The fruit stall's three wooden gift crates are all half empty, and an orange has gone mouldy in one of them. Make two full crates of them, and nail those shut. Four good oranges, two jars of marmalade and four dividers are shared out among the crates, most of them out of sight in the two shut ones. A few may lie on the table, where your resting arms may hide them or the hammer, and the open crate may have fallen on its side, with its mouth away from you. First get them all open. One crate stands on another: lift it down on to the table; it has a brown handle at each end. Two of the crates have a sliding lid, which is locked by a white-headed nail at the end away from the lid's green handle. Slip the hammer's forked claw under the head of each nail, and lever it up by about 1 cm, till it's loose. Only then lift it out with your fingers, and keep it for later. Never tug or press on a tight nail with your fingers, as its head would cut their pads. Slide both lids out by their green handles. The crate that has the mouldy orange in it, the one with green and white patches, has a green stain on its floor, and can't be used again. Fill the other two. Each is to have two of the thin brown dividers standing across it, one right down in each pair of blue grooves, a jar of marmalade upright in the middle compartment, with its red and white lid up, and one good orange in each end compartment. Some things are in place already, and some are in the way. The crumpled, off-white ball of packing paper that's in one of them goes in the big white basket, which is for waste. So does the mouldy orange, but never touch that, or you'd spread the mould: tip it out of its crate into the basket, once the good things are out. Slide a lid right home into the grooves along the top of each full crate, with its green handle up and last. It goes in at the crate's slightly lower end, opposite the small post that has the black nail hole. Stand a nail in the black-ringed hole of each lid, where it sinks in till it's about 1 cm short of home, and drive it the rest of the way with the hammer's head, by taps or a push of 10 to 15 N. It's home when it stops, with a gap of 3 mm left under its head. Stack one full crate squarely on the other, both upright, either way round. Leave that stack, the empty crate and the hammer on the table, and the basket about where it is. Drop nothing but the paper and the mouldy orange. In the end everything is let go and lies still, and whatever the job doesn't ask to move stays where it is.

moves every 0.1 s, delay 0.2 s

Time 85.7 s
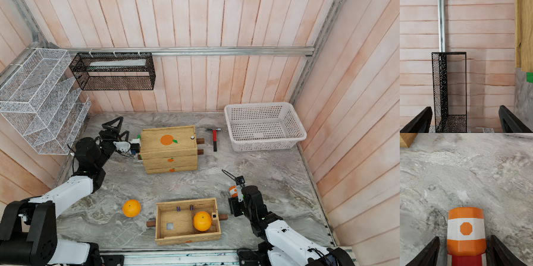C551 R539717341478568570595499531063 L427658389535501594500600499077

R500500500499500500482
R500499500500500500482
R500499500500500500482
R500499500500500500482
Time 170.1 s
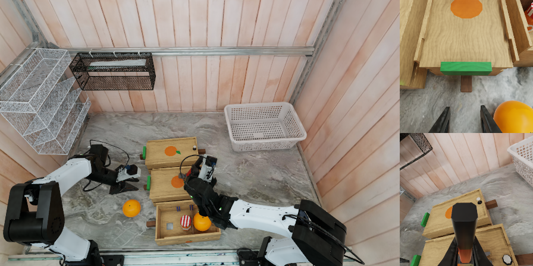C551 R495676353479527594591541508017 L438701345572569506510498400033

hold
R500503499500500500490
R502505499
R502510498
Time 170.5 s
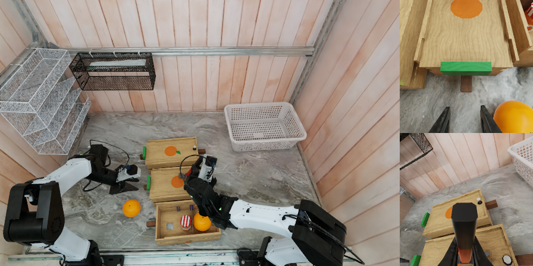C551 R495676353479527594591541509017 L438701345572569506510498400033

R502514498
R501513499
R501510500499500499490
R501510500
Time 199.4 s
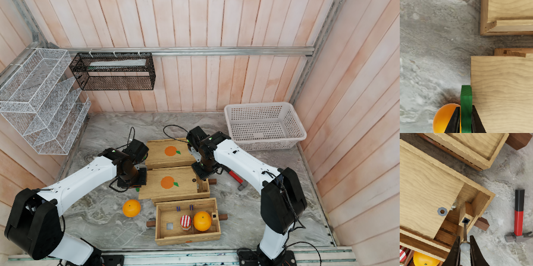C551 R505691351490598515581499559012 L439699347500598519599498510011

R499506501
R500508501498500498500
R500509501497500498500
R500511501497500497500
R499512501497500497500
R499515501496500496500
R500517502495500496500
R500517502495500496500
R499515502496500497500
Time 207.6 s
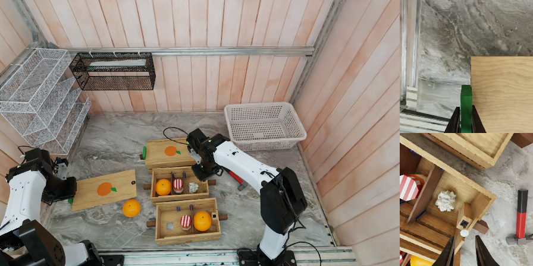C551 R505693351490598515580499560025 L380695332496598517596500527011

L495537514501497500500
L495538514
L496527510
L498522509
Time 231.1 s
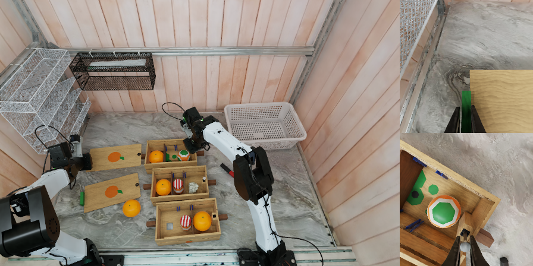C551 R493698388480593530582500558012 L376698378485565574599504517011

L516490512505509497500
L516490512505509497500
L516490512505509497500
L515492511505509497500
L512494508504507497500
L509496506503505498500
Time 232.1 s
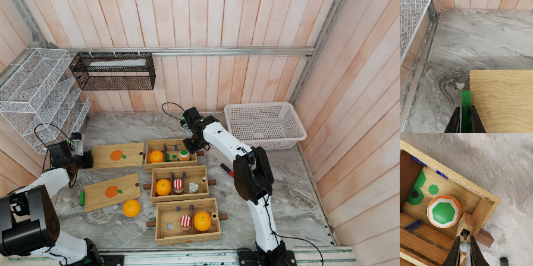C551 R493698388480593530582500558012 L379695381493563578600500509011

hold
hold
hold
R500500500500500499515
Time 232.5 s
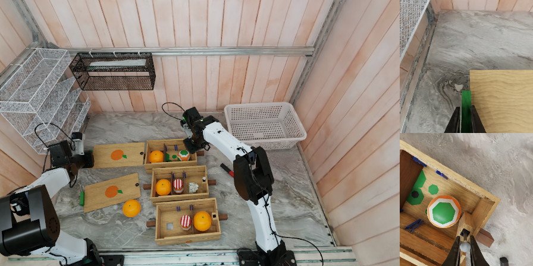C551 R493698388480593530582500558012 L379695381493562578600500509011

R500501500500500499515
R499500502501500500510
R497498507503500502500
R496497508503500502500
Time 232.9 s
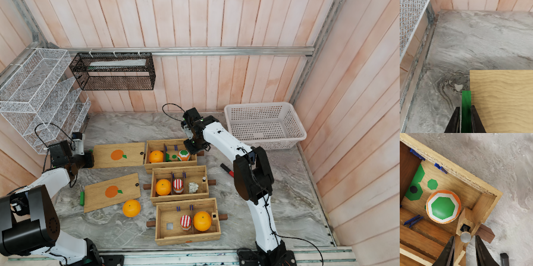C551 R494699386481595527582500558026 L379695381493562578600500509011

R496497507503500502500
R500487499500496498500
R505476490496491494500
R505464485496483490538
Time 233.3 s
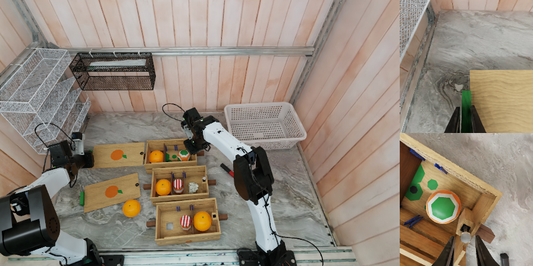C551 R494698387481594527581500558026 L379695381493562578600500509011

R504463481496476487538
R503479467493471484519
R502494454491468481500
R503508442488466479500
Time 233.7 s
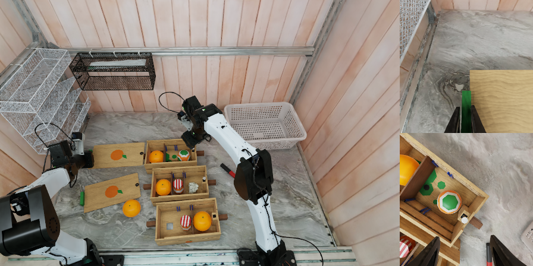C551 R493680386480594529570493571063 L379695381492562578600501509011

R504510439490466480500
R505512439491465482500
R507512439492465484500
R506514448493466487500
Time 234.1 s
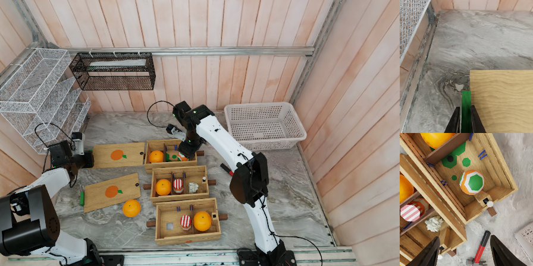C551 R492684368491599513541491591063 L379695381492562578600501509011

R505521454493467487500
R505525468494472489500
R504526479495477491500
R504518489496483494500
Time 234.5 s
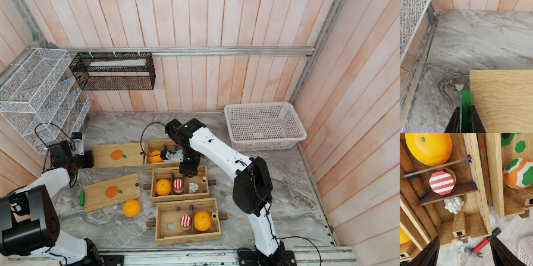C551 R493690353502600503508496600063 L379695381492562578600501509011

R503513494497488496500
R502508496498492497500
R503507495498495497500
R503505494498496497500
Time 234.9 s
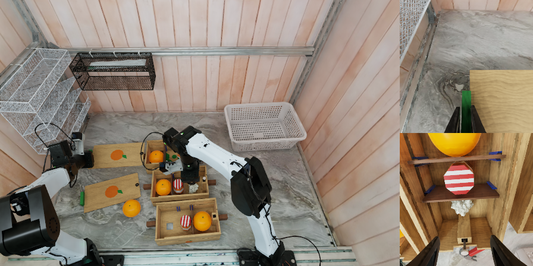C551 R494694351504600502495498600063 L379695381492562578600501509011

R503504494497497497500
R503503494497498497500
R503503495497498497500
R502503496498498497500
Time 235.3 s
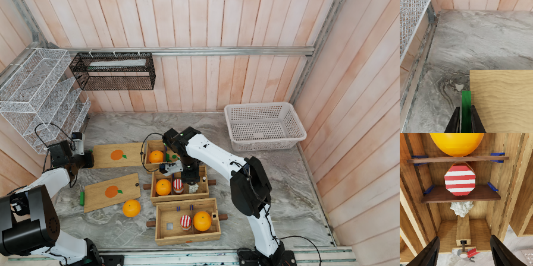C551 R494695351504600502494498600063 L379695381492562578600501509011

R502503496498499498500
R502503497
R502503498
R501503499
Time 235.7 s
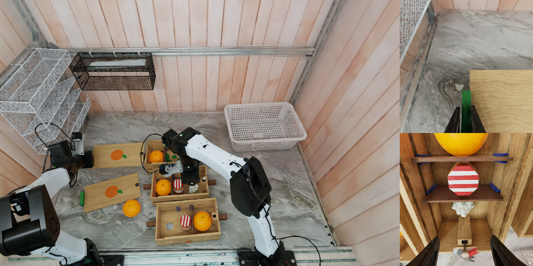C551 R494695350505600502492499600063 L379695381492562578600501509011

R501503500
R501503500
hold
hold
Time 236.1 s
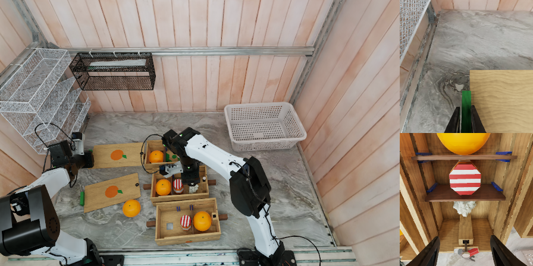C551 R494695350506600501492500600063 L379695381492562578600501509011

hold
R501508503
R502515505502500501500
R504523504
R504526503
R501524505503500502500
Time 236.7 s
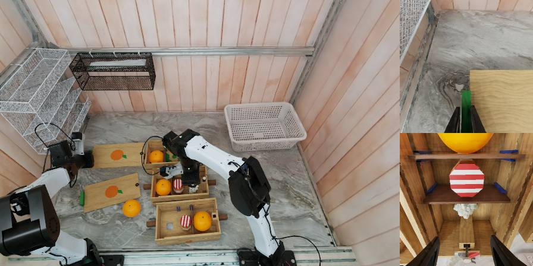C551 R495700349508600499491501600063 L379695381492562578600501509011

R499519508504500503500
R497513509504500504500
R497513508504500503500
R498512507503500503500
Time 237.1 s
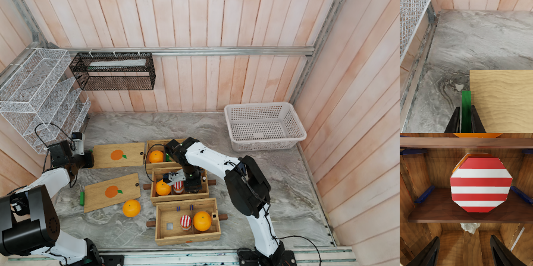C551 R496708348509600499491502600063 L379695381492562578600501509011

R498512506502501502500
R498511505
R498511505
R500510504
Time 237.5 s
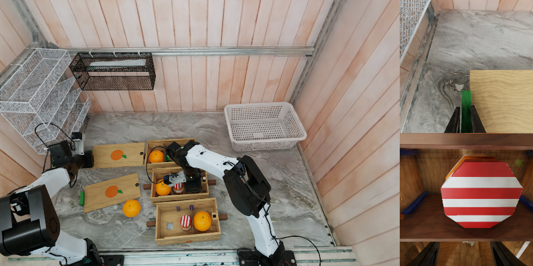C551 R496711349507600500490500600063 L379695381492562578600501509011

R501510503
R501510503
R501508503
R501506502
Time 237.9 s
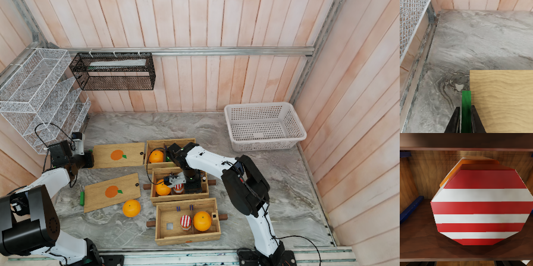C551 R496714349507600501491500600063 L379695381492562578600501509011

R501504502
R502504501
R502504501
R502504501
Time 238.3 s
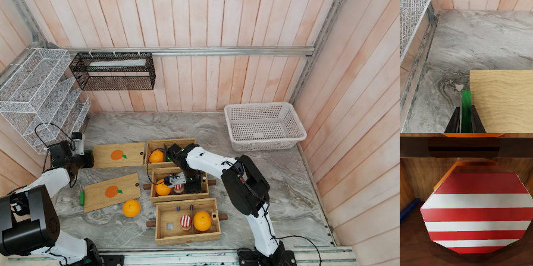C551 R496715349507600501491499600063 L379695381492562578600501509011

R502503500
R503502500
R503502500
R503502500
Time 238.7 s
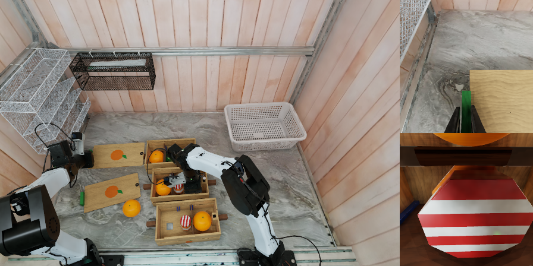C551 R495715349506600502491499600063 L379695381492562578600501509011

R503501500
R503501500
R503501500
R503501500
R503501500
R503501500
R503501500500500498495
R503501500500500499495
R503501500500500499494
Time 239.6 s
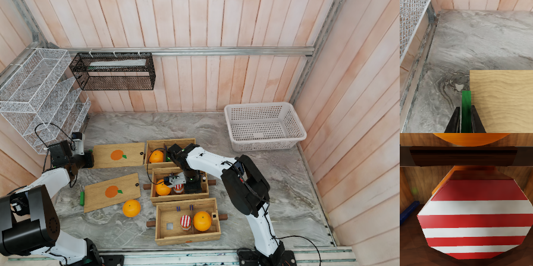C551 R495715349505600501491499600061 L379695381492562578600501509011

R503501500500500499494
R503501500500500498494
R503501500500500498494
R503501500500500498494
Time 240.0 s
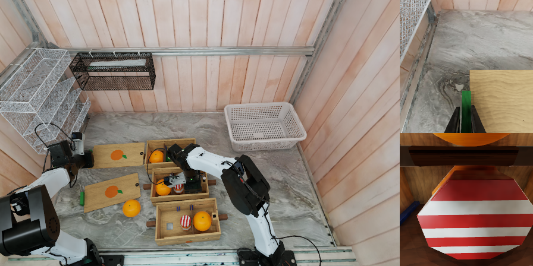C551 R495715349505600501491499600053 L379695381492562578600501509011

R503501500500500499494
R503501500500500499494
R502501500500500499494
R502501500500500499494
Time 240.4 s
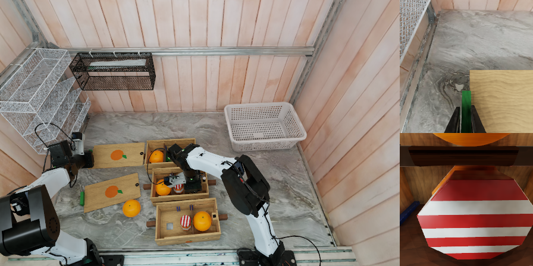C551 R495715349505600501491499600044 L379695381492562578600501509011

R502501500500500499494
R502501500500500499494
R502501500500500499494
R502501500500500499494
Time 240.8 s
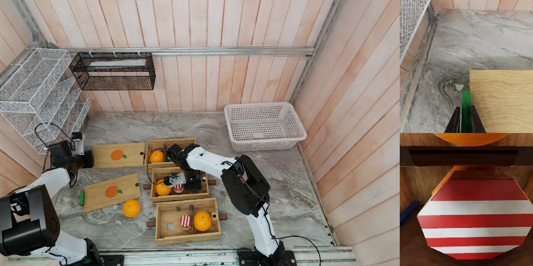C551 R495715349505600501491499600035 L379695381492562578600501509011

R502501500500500499494
R502501500500500499495
R502501500500500499495
R502501500500500499507
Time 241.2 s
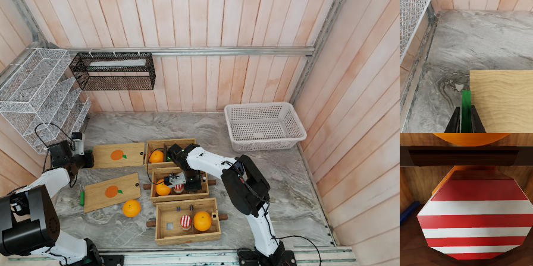C551 R495715349505600501491499600034 L379695381492562578600501509011

R502501500
R502501500
R502501500
R502501500
R502501500
R502501500
R502501500
R502501500
R502501500
R502501500
R502501500
R502501500
R505487497499500497500
R508474495498500496500
R508461495498500496500
R505452495
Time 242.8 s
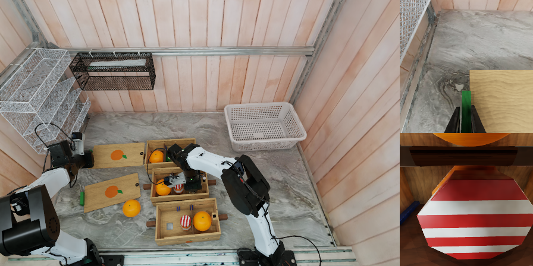C551 R496714349507600501491500600034 L379695381492562578600501509011

R495447497499501503500
R486443498501502508500
R489438504505508512500
R494435509508514515500
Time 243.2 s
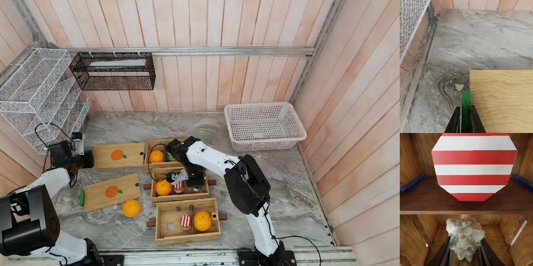C551 R500704350515599499492502600034 L379695381492562578600501509011

R508434523511520518500
R519433535514523520500
R530439545515523520500
R530447549515521520500
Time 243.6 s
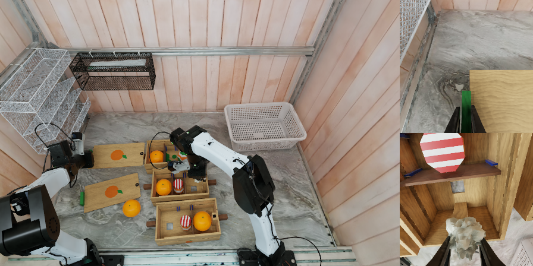C551 R506693357510599503510496599034 L379695381492562578600501509011

R527454550515517519500
R525457553516515519500
R524459556517514518500
R522463558518513518500
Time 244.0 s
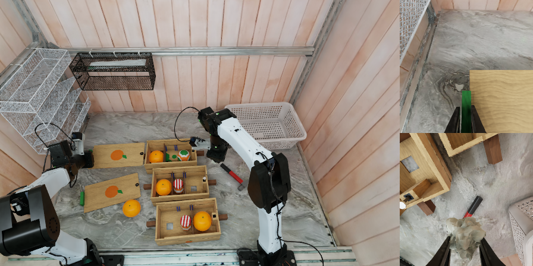C551 R525685372506599510536488592034 L379695381492562578600501509011

R521471561518512517500
R521477563517511517500
R522478568519512517500
R523476572522513516500
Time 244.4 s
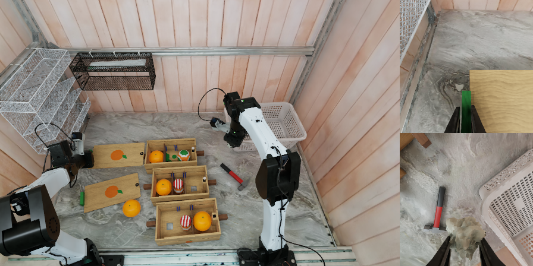C551 R541681387503598520555482581034 L379695381492562578600501509011

R523478573525516516500
R523479575528518516500
R515487563527517515500
R508491554526516514500
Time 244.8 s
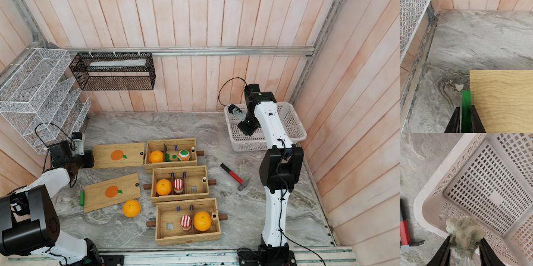C551 R557684404504595530572477565034 L379695381492562578600501509011

R495489540522511512500
R488483533521507511500
R483474529520503509500
R482470525519501508500
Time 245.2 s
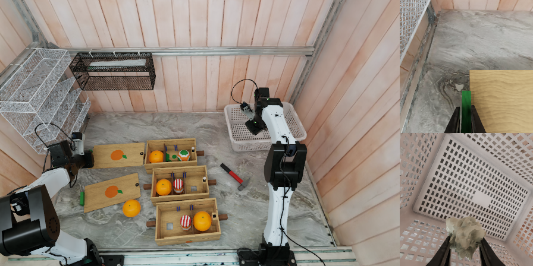C551 R565693411506593537584475549034 L379695381492562578600501509011

R481462524519499508500
R481458524519498507500
R480455523518497507500
R480454521518496507500
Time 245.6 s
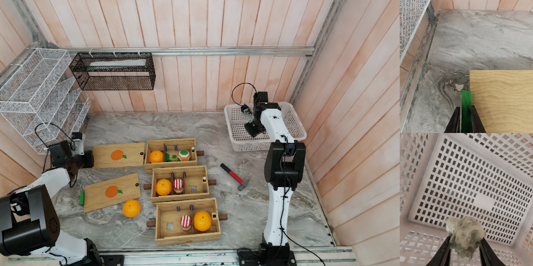C551 R565697412506593537586476546034 L379695381492562578600501509011

R481454520517496507500
R481454520517496506500
R483457518516497506500
R485465515513497505500
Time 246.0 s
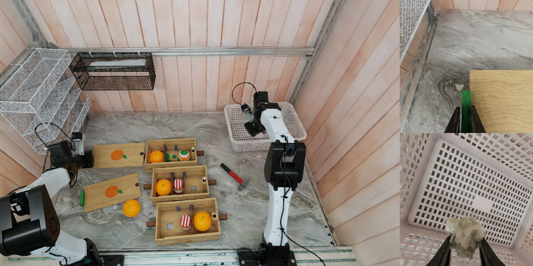C551 R565694414505591541586475544034 L379695381492562578600501509011

R488477511508497504500
R494492507504498502500
R498502502
R500507499
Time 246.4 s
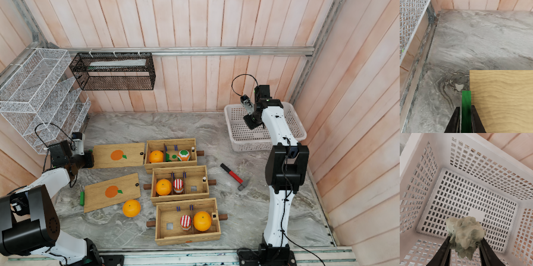C551 R561684418500585553586473543034 L379695381492562578600501509011

R501508498
R501508498
R501508498
R501507498
R501507498
R501506499
